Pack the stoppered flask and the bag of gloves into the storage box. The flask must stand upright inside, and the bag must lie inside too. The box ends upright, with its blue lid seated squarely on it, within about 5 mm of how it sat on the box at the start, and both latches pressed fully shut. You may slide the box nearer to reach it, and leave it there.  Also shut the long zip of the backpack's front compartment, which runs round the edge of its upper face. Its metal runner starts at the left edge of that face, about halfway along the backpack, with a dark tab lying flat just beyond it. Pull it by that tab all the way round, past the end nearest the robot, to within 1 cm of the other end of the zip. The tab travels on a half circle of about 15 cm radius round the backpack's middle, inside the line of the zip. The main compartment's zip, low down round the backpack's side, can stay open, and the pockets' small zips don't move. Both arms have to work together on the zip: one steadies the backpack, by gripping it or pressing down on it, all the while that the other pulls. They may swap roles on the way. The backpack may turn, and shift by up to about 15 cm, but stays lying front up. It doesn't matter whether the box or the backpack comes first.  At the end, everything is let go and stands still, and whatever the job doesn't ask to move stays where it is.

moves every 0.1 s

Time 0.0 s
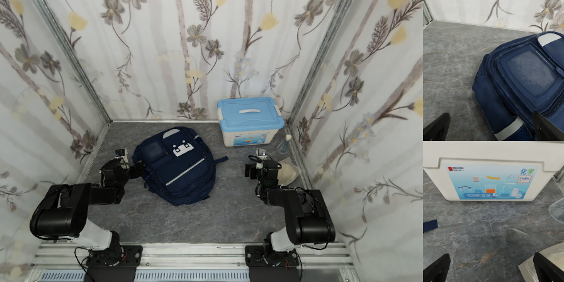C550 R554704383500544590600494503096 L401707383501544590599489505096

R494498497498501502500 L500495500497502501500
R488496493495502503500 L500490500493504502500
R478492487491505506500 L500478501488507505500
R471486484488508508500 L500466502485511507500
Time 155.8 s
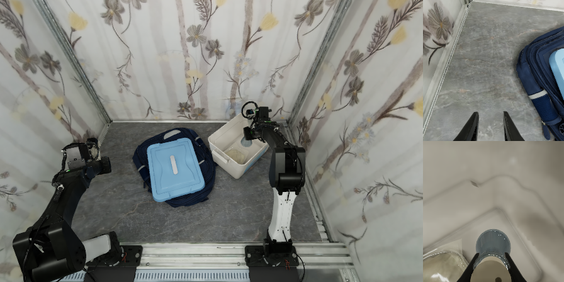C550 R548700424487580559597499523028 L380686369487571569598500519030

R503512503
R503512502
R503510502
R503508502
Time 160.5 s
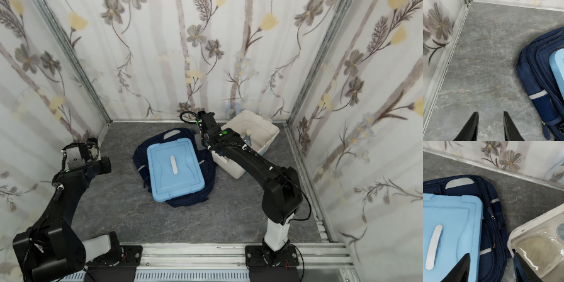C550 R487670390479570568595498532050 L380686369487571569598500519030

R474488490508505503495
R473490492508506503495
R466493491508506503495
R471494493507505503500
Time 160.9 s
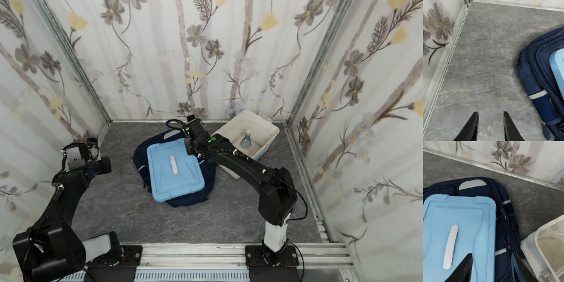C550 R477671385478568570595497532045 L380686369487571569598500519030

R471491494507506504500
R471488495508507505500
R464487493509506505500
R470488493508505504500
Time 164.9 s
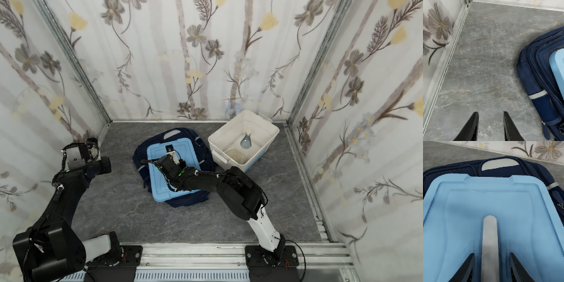C550 R452704380480559578596497527040 L380686369487571569598500519030

R498507500
R498508500
R498510499
R498511499
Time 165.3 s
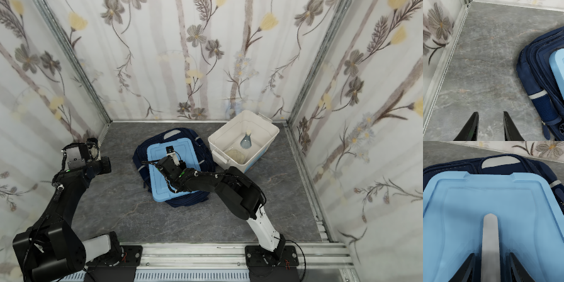C550 R452706380479558579596498527040 L380686369487571569598500519030

R498509499
R498506500
R499505499
R500505499499499499492
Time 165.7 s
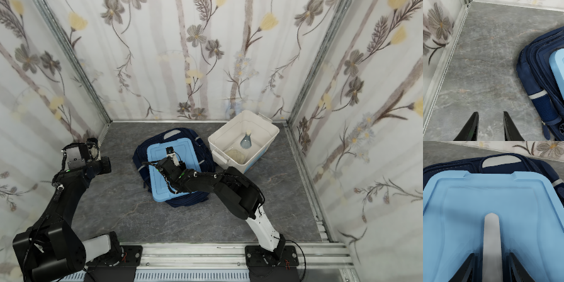C550 R452707380479557579596499527038 L380686369487571569598500519030

R500505499499499499492
R500505498499499498484
R500505498499499499484
R500504498499499499484
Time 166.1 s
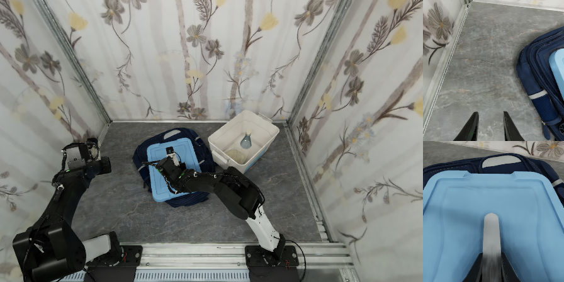C550 R452707380479557579596499526020 L380686369487571569598500519030

R500504498499499499487
R500504499499499499492
R500504499499499499492
R500504498499499499492
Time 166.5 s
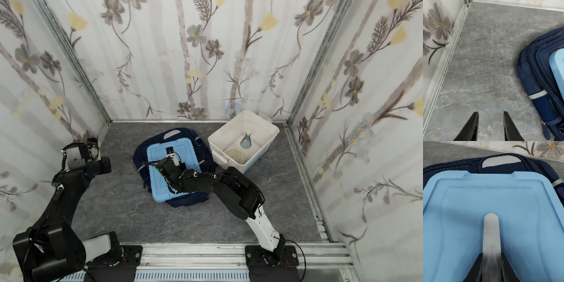C550 R452707380479557579596499527020 L380686369487571569598500519030

R500504499
R500504499
R500504499
R500504499
R500504499
R500504499
R500503499
R500503499
R501503499
R501503499
R501503499
R501503499
R501503499
R501497499
R501491499
R501475499
R501458499
R500434498
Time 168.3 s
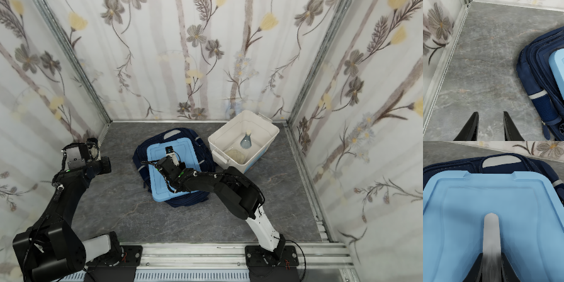C550 R452705380480559578596497527020 L380686369487571569598500519030

R500413498
R501419498
R500428499504501505490
R499412501507502508490
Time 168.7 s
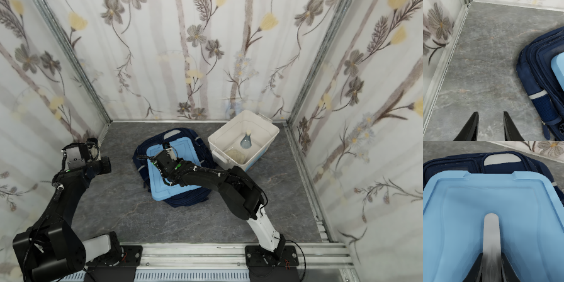C550 R452700378483566573595492529020 L380686369487571569598500519030

R497415504509502510490
R495419506510502512490
R496405505511503512490
R497411505510503512490
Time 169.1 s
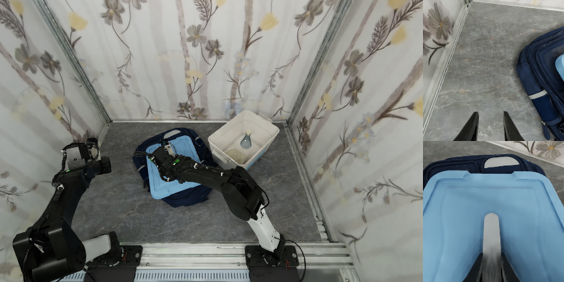C550 R452692377485568571595490530020 L380686369487571569598500519030

R495413507512503514490
R503407508512505513490
R507418506510505511490
R504418507511505513490
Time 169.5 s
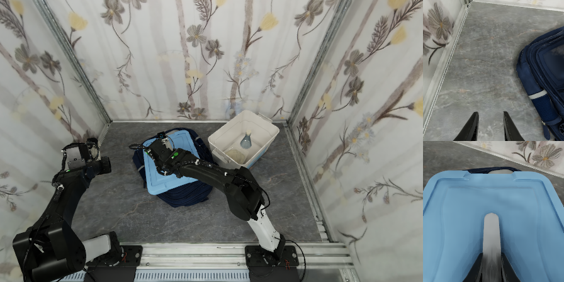C550 R451683378484568572595490531020 L380686369487571569598500519030

R509407509512507513490
R511416508511507511490
R508419509512507513490
R522434513512512512490
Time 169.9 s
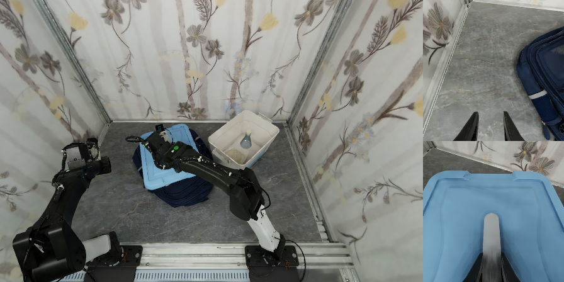C550 R451674378483567572595492530020 L380686369487571569598500519030

R539442516511517510490
R550437520513522510490
R544434518514519511490
R533430515515516513490
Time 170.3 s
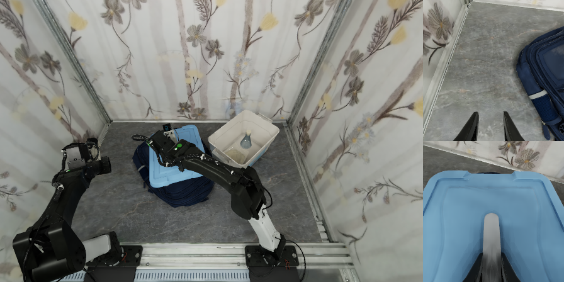C550 R459675380493568573597489521020 L380686369487571569598500519030

R521431510515511513490
R516435508515509513490
R528438511515514512490
R542438516516519512490
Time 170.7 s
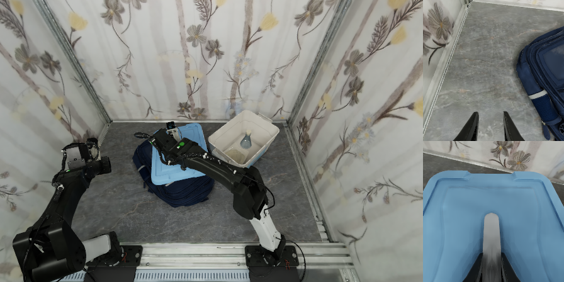C550 R463672381495567574598489515020 L380686369487571569598500519030

R538441514515517512490
R545449516514519510490
R534455513512515509490
R539459513512517508490
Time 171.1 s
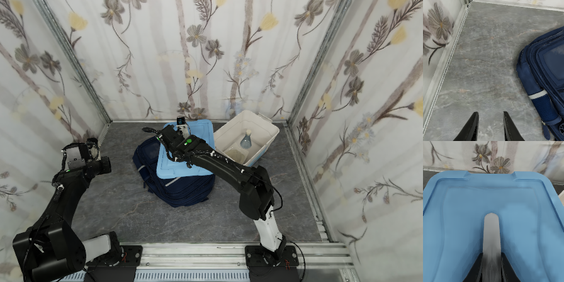C550 R472669384503564577600491503020 L380686369487571569598500519030

R545458515513519508490
R554459516513522507490
R560457517514524507490
R561456517514524507490
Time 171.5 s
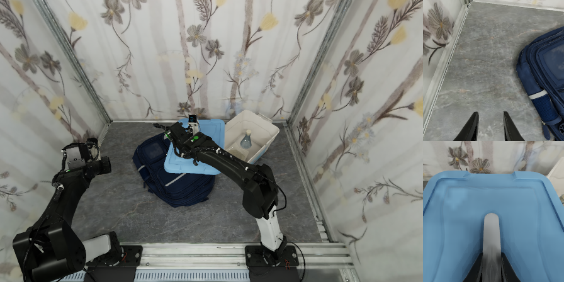C550 R484670389516563576599491487020 L380686369487571569598500519030

R560457515514524506490
R559459514514523505490
R559461512514523504490
R559462511513523504490
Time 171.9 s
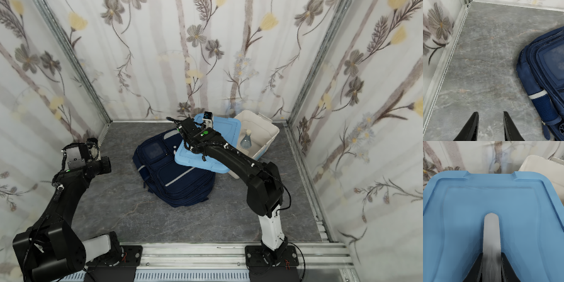C550 R499670394529561573595492468020 L380686369487571569598500519030

R559461511514524504490
R559461511514524503490
R559461511514524502490
R544461507514518502490
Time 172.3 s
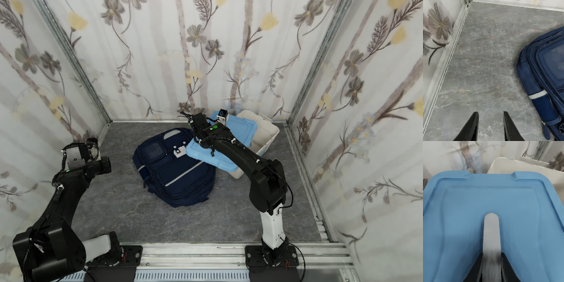C550 R512670397542560568588493452020 L380686369487571569598500519030

R543461508514517501490
R545463510514518501490
R549464511513519501490
R544465510513518500490
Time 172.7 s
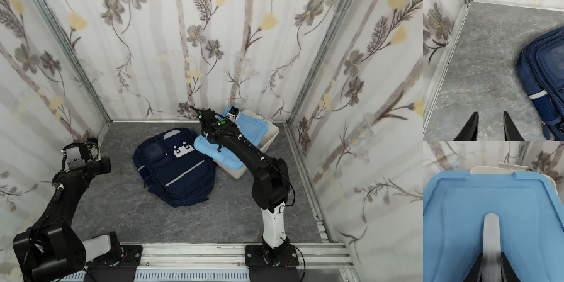C550 R525668400551559563579496439020 L380686369487571569598500519030

R536474510513515498490
R526484509511511497490
R521489508510508497490
R519491509510508497490
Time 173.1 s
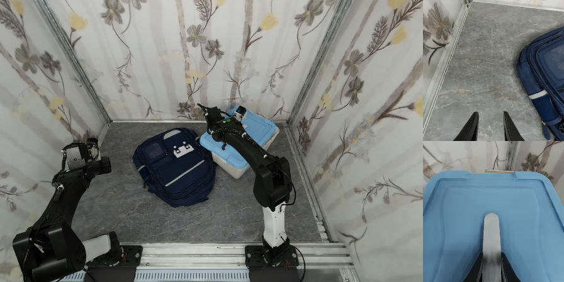C550 R531669402555558560575497434020 L380686369487571569598500519030

R518489509511507497490
R518485509511507497490
R516483508511507497490
R516480508511507497490
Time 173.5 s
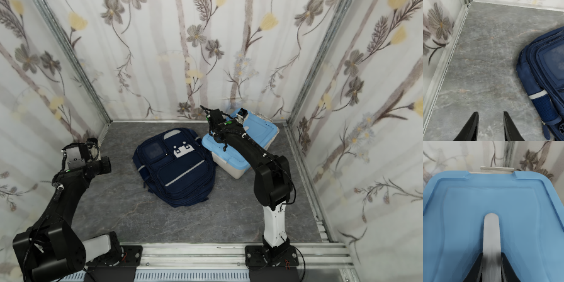C550 R533673403557558559573497432020 L380686369487571569598500519030

R516481508511506497490
R516483507510506496490
R515482505510506496490
R513479505510505497490
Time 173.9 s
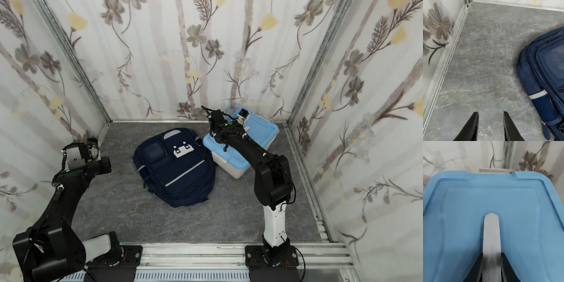C550 R534674404558556559572498431020 L380686369487571569598500519030

R512478504509505497490
R511478503508505498490
R511477503508505498490
R510477503508505498490
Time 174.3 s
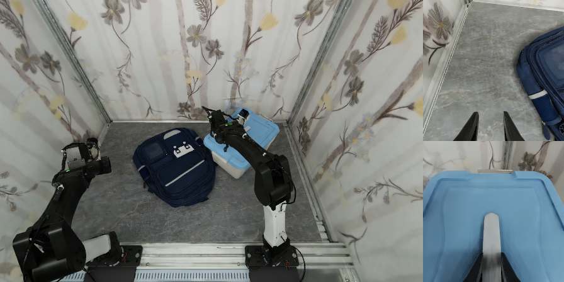C550 R535674404559555559572498430020 L380686369487571569598500519030

R509477503508504498490
R507479502508504498490
R504482502507502499490
R502486501505501500490
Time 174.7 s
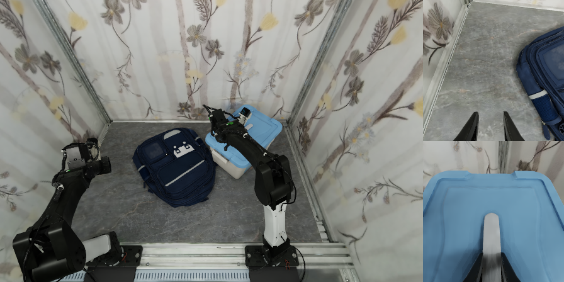C550 R537671405562551560569499428020 L380686369487571569598500519030

R500489500503500501490
R500491499
R500492498
R500495498
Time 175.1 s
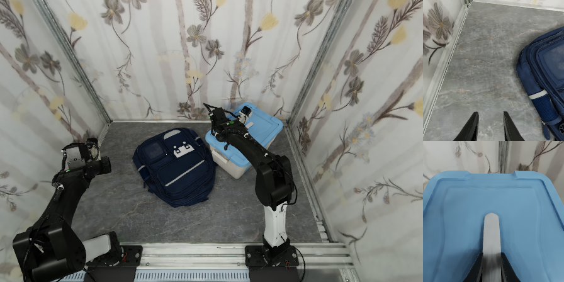C550 R537669405562549561569501428020 L380686369487571569598500519030

hold
R499502499
R499503499
R499504499
R499504499
R499503499
R500503500
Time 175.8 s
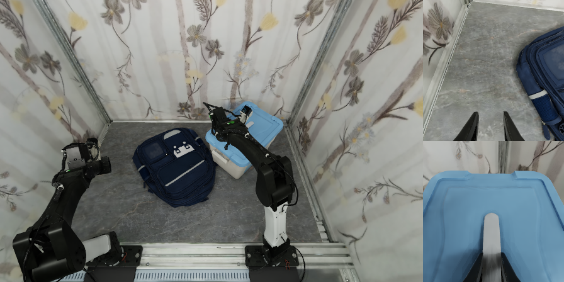C550 R537668405562549561569502428020 L380686369487571569598500519030

R500503500
R499503500
R499503500
R499509500
R499516501500500501490
R499522501
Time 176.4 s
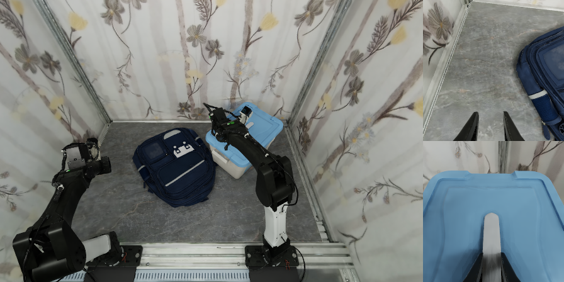C550 R538670405562549561569501428020 L380686369487571569598500519030

R499525501
R498518502
R497510503502499503490
R496508505
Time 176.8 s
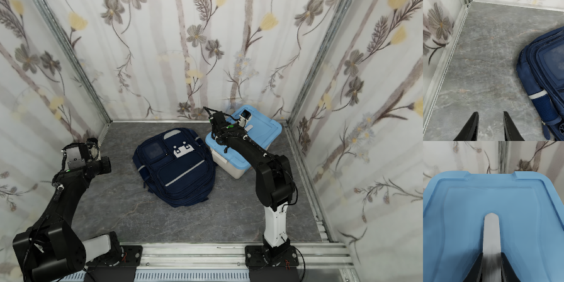C550 R537673405562549561569503428020 L380686369487571569598500519030

R493508507
R494511507497499499490
R495514508495500496490
R499516509495500496490
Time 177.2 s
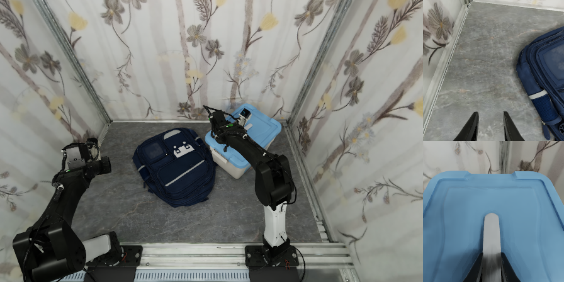C550 R537673406562549561569502428020 L380686369487571569598500519030

R502518508495500496490
R503514508497500498490
R504511509
R503514509497500501490
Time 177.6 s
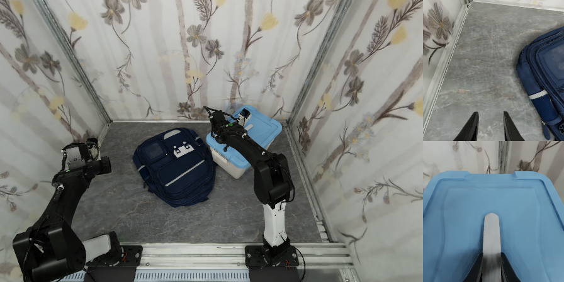C550 R538674407563549560569500427020 L380686369487571569598500519030

R501517508495499502490
R498521508494499503490
R498522506493499503490
R498519506495499503490
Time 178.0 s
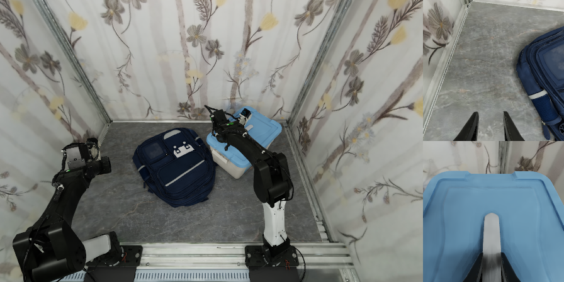C550 R538676408562552558569498428020 L380686369487571569598500519030

R498517505496499503490
R498514505497500502490
R498514505
R498513505
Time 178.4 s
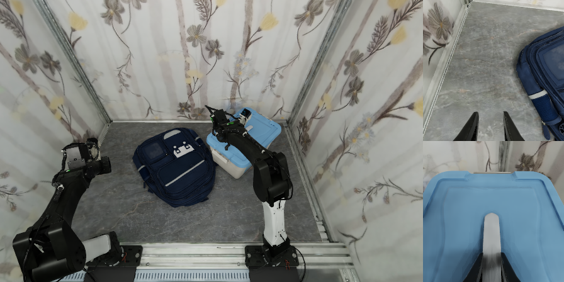C550 R538677408562554557569498428020 L380686369487571569598500519030

R498512504
R499509504
R499508503
R499507502
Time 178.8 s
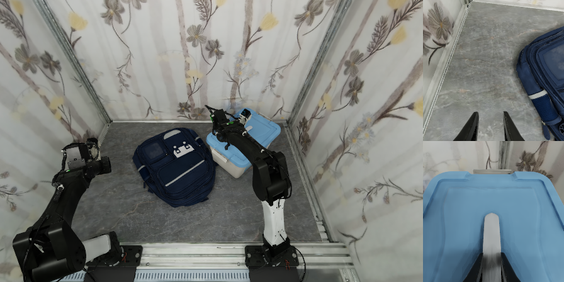C550 R538678409561555557569498428020 L380686369487571569598500519030

R499508502
R499507501
R499507501
R499507500
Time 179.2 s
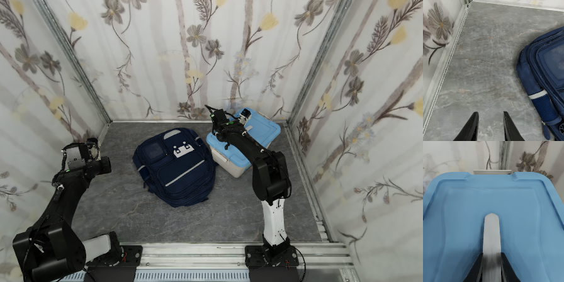C550 R538678409562554557569499427020 L380686369487571569598500519030

R499507500
R499507499
R499507499
R499507499
R499507499
R499507499498499500520
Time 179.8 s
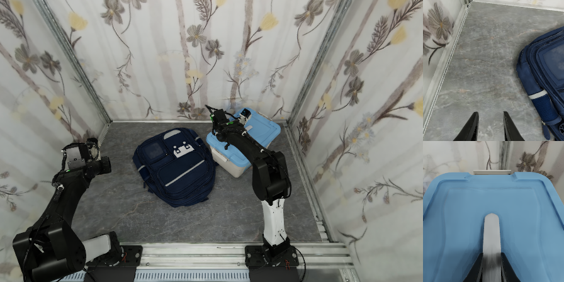C550 R538678409562554557569499427022 L380686369487571569598500519030

R499507499498499500520
R499506498498499500515
R500506494496498500500
R500506493495498499500
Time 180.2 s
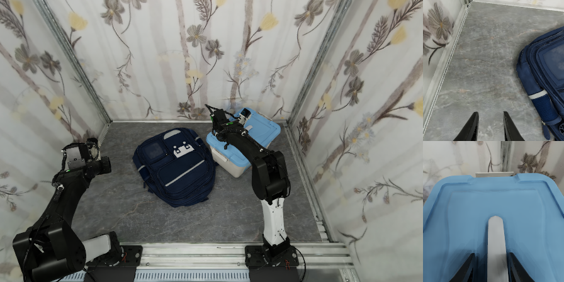C550 R538678411562552559568502427039 L380686369487571569598500519030

R500505493495498499500
R500489492495499500500
R501474492495499500500
R501459493496499500500
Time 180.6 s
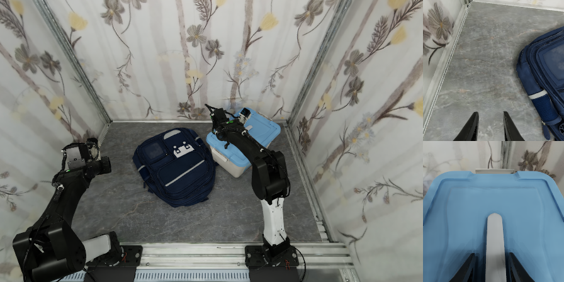C550 R537677410560556557570498428039 L380686369487571569598500519030

R502445496
R503451497503501499500
R505465496503501498500
R506480495502502497500
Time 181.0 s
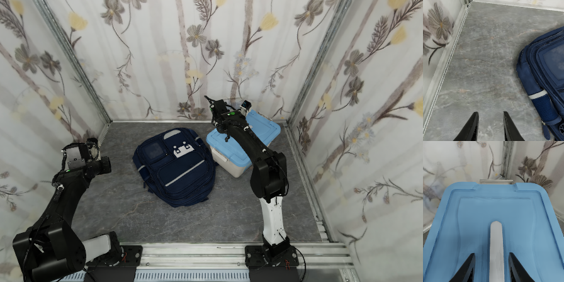C550 R537669410559558556570497429039 L380686369487571569598500519030

R505482497503502497500
R504480499505502498500
R504478501506502499500
R503478501507502499500
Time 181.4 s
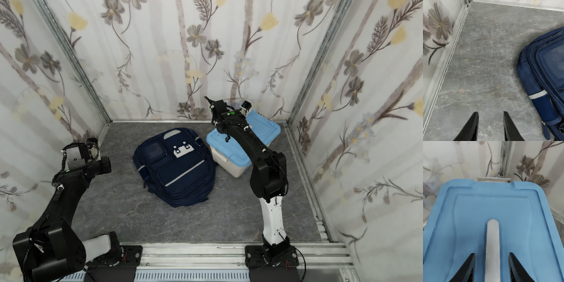C550 R537668409559558555570496429039 L380686369487571569598500519030

R504481501506502499500
R504487499504501498500
R503489499503501499500
R501490499503500500500
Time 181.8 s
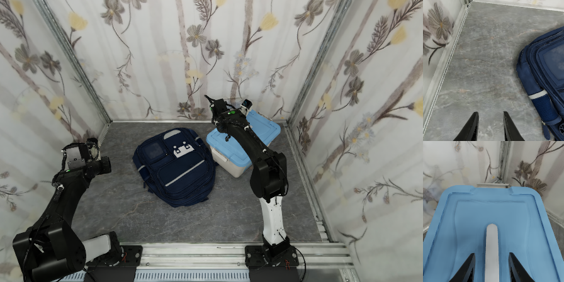C550 R538666409561556556569496428039 L380686369487571569598500519030

R501491499
R501492499
R500494499
hold
